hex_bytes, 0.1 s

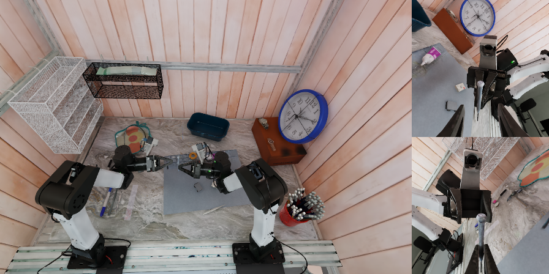R -76 702 413, -99 4 10, 10 75 65, 6. L -127 683 427, 99 3 15, 11 -81 -57, 41. Camera 853, 3 77 64, 100 -4 0

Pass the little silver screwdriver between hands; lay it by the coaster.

8008008007F48067F7FFF8047FE8338008008008C1
